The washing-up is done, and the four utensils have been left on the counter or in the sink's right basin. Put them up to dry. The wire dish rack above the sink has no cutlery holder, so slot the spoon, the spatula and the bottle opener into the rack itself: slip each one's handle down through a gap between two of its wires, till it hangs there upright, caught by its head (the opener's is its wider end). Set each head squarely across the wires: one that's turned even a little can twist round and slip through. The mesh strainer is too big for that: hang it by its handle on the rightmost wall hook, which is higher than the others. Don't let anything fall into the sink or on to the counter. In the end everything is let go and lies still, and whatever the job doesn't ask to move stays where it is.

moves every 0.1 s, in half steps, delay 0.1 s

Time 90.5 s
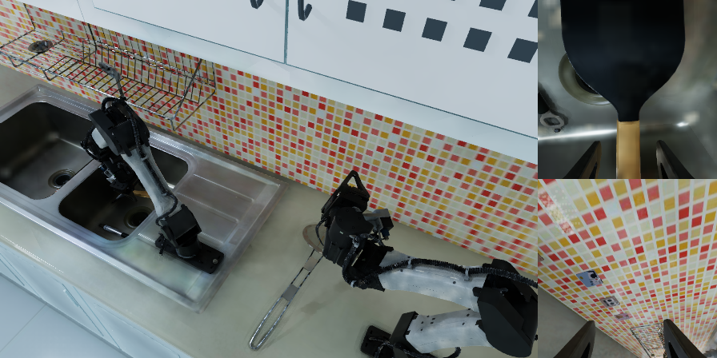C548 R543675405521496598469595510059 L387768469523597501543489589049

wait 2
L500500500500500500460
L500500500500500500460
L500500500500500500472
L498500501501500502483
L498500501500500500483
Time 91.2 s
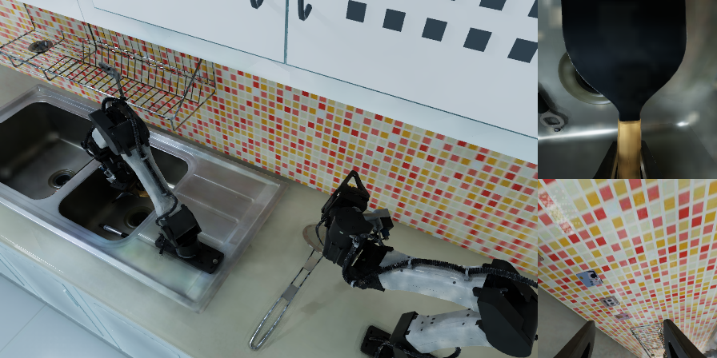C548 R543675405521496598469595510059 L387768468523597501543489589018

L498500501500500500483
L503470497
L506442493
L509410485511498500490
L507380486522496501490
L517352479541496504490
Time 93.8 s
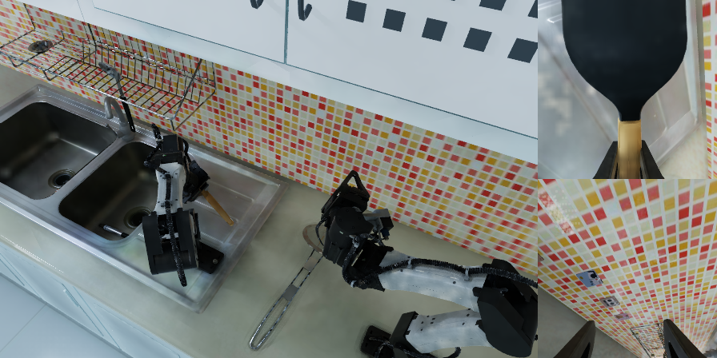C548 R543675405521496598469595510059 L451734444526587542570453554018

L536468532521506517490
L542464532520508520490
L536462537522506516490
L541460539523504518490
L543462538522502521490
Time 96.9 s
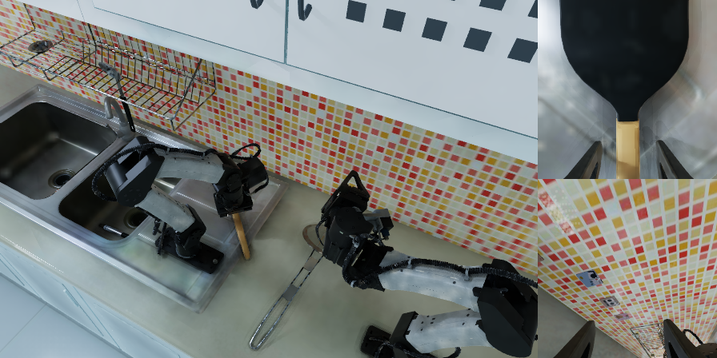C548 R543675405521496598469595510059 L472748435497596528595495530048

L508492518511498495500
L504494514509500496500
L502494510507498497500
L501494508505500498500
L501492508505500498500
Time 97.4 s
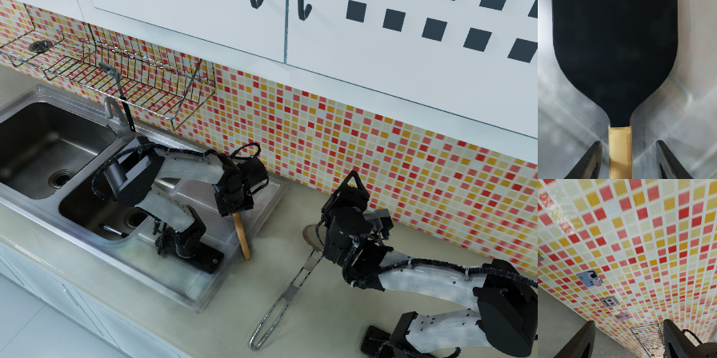C548 R543675405521496598469595510059 L473748437498595531595492530048

L501492508505500498500
L503492507505500498500
L503492507505500498500
L503492507505500498500
L501492508505500498500
L501492508505500498500
L501494508
L502496505
L502496505
L501470502
L501444497
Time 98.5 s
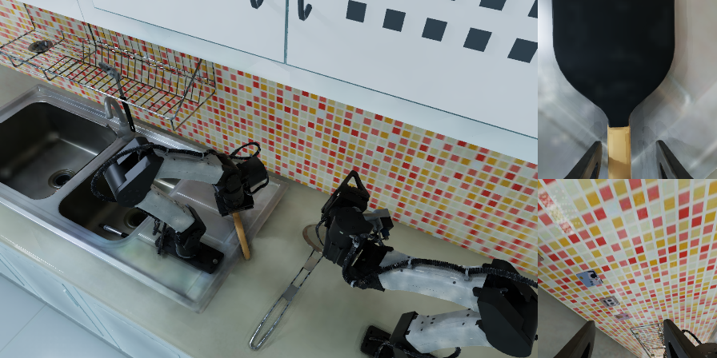C548 R543675405521496598469595510059 L473747437499595531595491530048

L500434504493500499500
L499434512481500502500
L485446531467500506540
L475458542458504508540
L480470529463510505527
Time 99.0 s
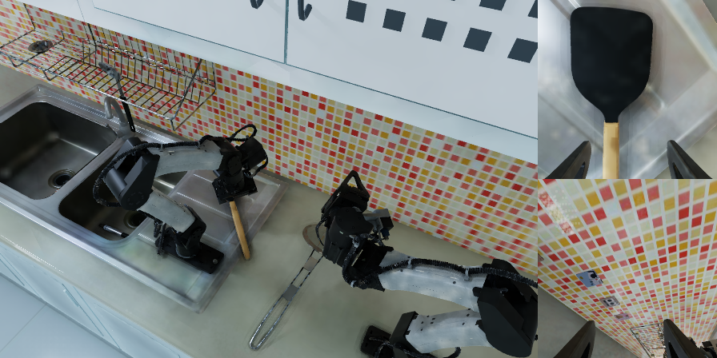C548 R543675405521496598469595510059 L473737443499596527593491536077

L485474526463516501507
L488476523464518498500
L489478529468514497500
L491480524472514495500
L496484515473514492500
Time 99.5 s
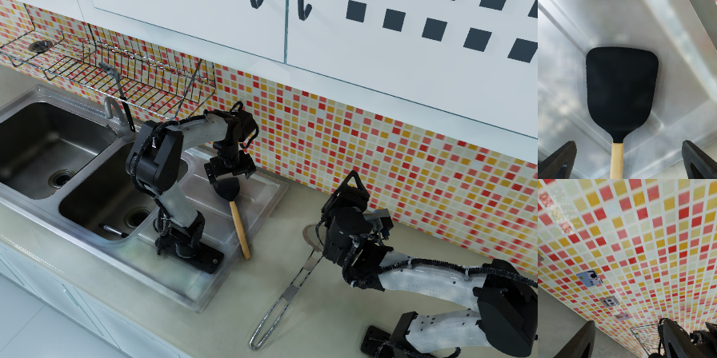C548 R543675405521496598469595510059 L469733454497599511593499537093

L497486512475512493500
L498488510477510493500
L501488502482510493500
L502490499482510493500
L500492500480508494500
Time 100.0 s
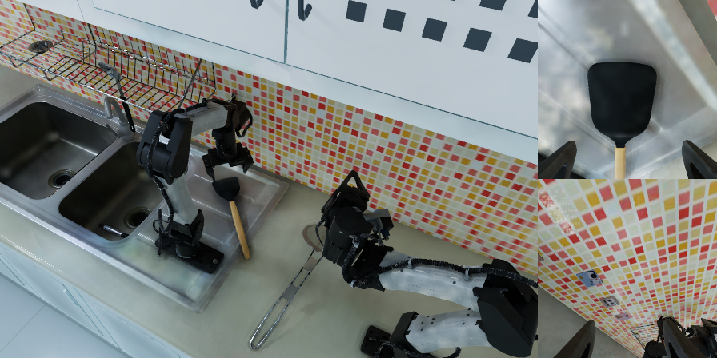C548 R543675405521496598469595510059 L467732459499600502594501534093

L501494502477506493500
L502496499477506493500
L502496495476508491500
L505496491478508490500
L505494491479506492500
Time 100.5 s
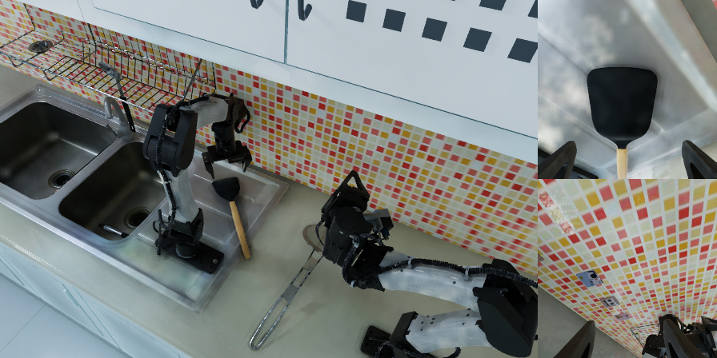C548 R543675405521496598469595510059 L466733461500600494595502533093

L506492489483504492500
L506490489486504493500
L505490487489504494500
L503490488489502494500
L504490489489502494500
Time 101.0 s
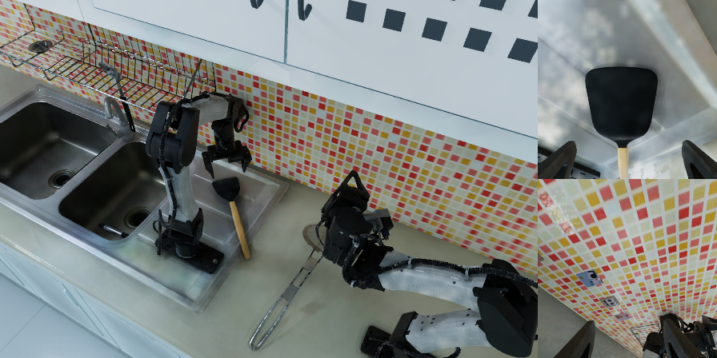C548 R543675405521496598469595510059 L466733462501600490595502531093

L504490489489502494500
L504490489489502496500
L504490489489502496500
L504490489489502496500
L505490491489502496500
L505492491489502496500
L505492491489502496500
L504492489489502496500
L504492489489502496500
L504492489489502496500
L507514486490502493500
L508534483492500491500
L506534484492500491500
L506544489497500488500
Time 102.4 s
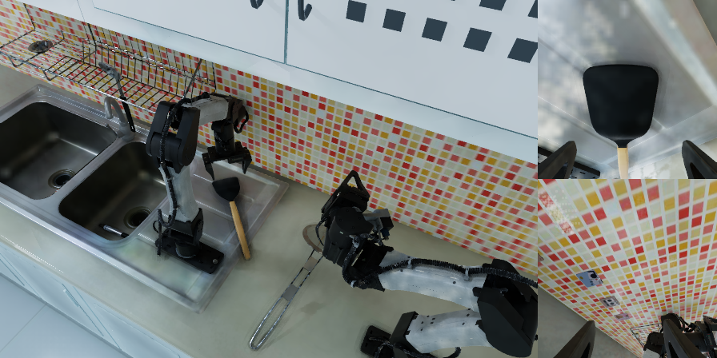C548 R543675405521496598469595510059 L466735460502599488595502531093

L509544496503500486500
L510538498505500487500
L512530501506500489500
L512522508508502488500
L507520501503502492500
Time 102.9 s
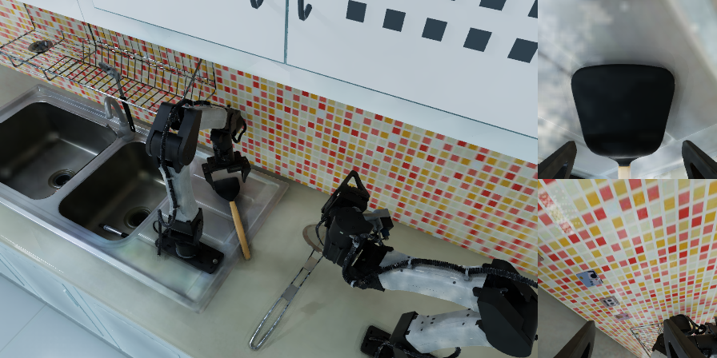C548 R543675405521496598469595510059 L466742458505599487595499532093

L504518494498502495500
L502512495
L500514491493502499500
L496516486490502502500
L496516486490502502500
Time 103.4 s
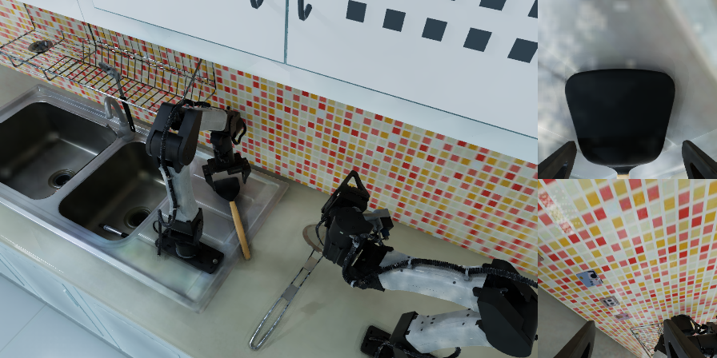C548 R543675405521496598469595510059 L466744458506599488595498531093

L496516486489502500500
L499516487489502500500
L499514487489502500500
L498510490492502501500
L499504492
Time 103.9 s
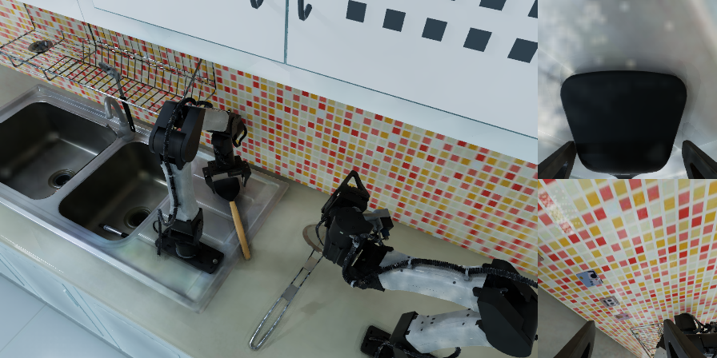C548 R543675405521496598469595510059 L466746457504599484595501531093

L499504492
L500504491
L500504491
L500504491
L500504491
L500504491
L500502491
L499502494
L499500494
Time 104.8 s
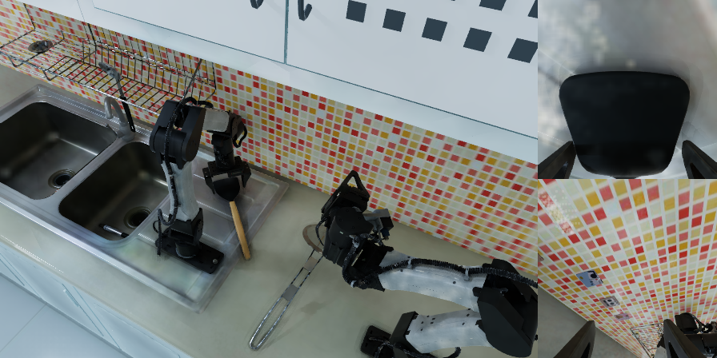C548 R543675405521496598469595510059 L466746457504599483595501531093

L499500494
L499500494
L499500494
L499500494
L499500494
L499500494
L499500494
L500500496
L500500496
hold
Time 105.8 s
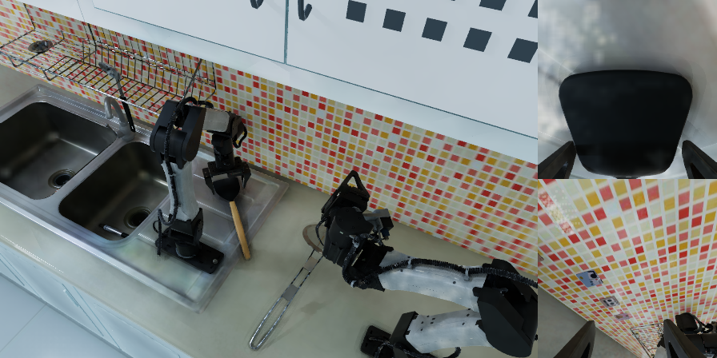C548 R543676405521496598469595510059 L465746457504598483595502530093

hold
hold
L501500497499500498460
L501500497499500498460
L502500499499500498460
L502500499499498498460
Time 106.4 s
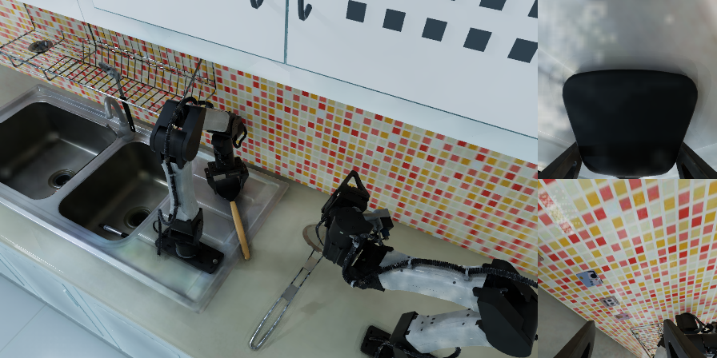C548 R543676405521496598469595510059 L465746456504598482595502530080

L502500499499498498460
L501470502
L500442504
L511410506515506494490
L525388511534510487490
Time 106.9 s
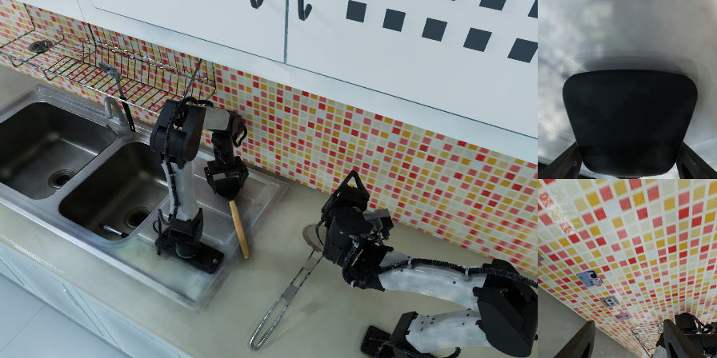C548 R543676405521496598469595510059 L465744456503598481595503530080

L532374503547516482490
L539366500550518480490
L538368501551516478490
L535370500550512476490
L529368502551510471490
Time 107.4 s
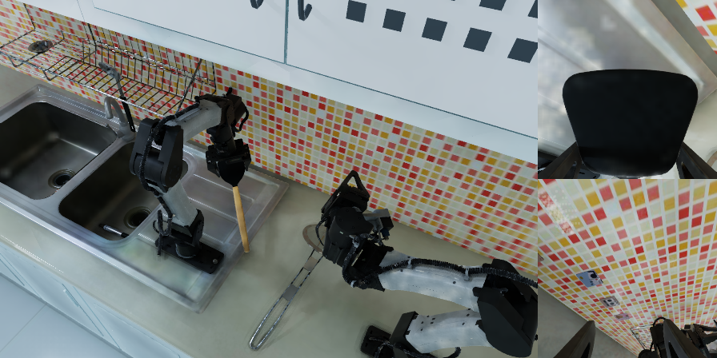C548 R543676405521496598469595510059 L471723455513599505597486519080

L530364504551508467490
L531358511551504462490
L532354512551504458490
L529348516550500454490
L524342520551498452490
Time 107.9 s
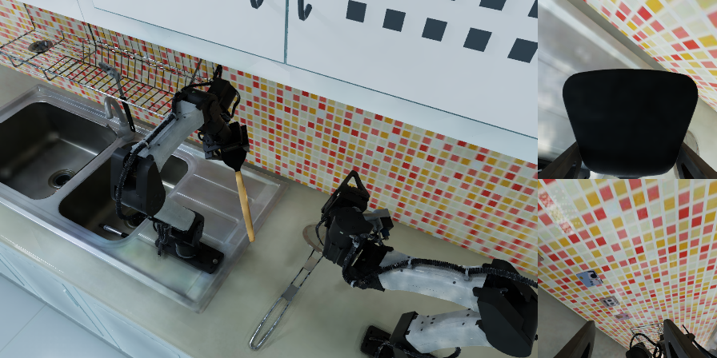C548 R543676405521496598469595510059 L474702453530591529594466510080

L518338525553494451490
L512334527552492449490
L505330531556490447490
L503322536559488446490
L507354530551492458490
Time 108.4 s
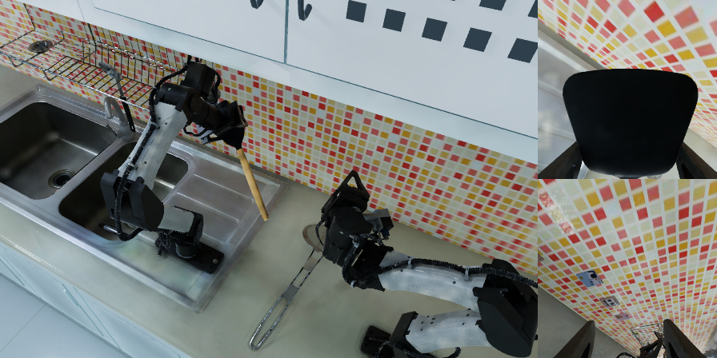C548 R543676405521496598469595510059 L473681455546575547583445506080

L503348531553492457490
L493338534557488455490
L492354532554488463490
L486342528562488462490
L476334526566486462490
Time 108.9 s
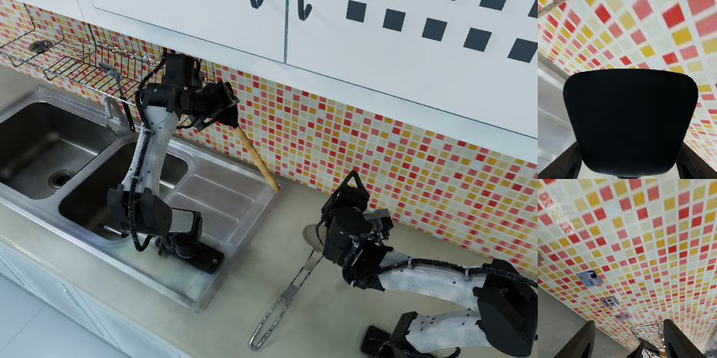C548 R543676405521496598469595510059 L470668459552559562572431506080

L477350523560488467490
L469344520563486470490
L462338517566486471490
L468354512562488477490
L459350507565486480490
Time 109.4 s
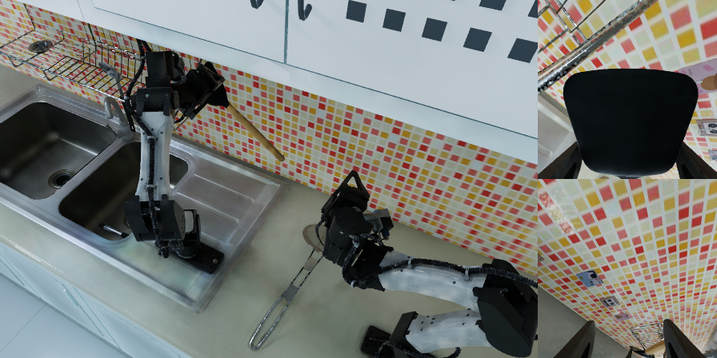C548 R543676405521496598469595510059 L461656464550540577558419504080

L440350509567478484490
L425356504564472483490
L429370496562476486490
L449386489553484492490
L449394483551484497490
